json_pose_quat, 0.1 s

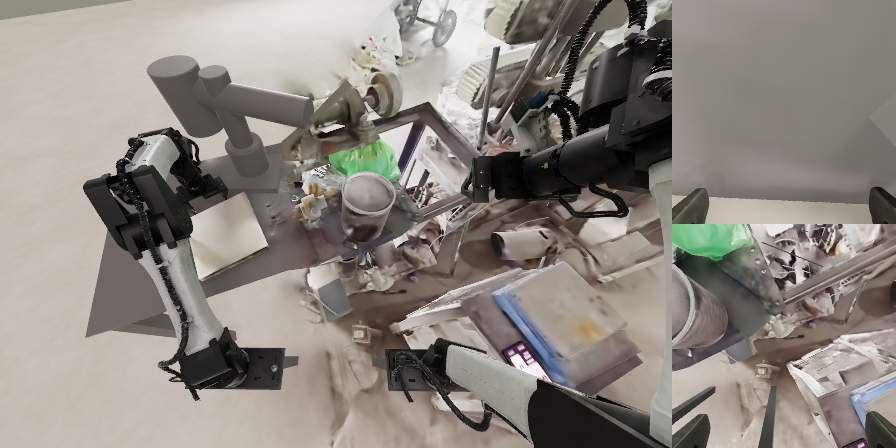R 279 -277 305, 48 -2 -88, -1 -100 2, 94. L 447 415 18, -1 3 -100, 62 -79 -3, 94. Camera 25 0 599, 52 0 -86, 1 -100 0
{"right": {"position": [0.279, -0.277, 0.305], "rotation": [0.013, 0.969, 0.000, 0.247], "gripper": 0.094}, "left": {"position": [0.447, 0.415, 0.018], "rotation": [0.015, -0.945, -0.327, -0.002], "gripper": 0.094}}

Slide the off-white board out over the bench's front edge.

{"left": {"position": [0.437, 0.399, 0.023], "rotation": [-0.005, -0.952, -0.307, 0.015]}}
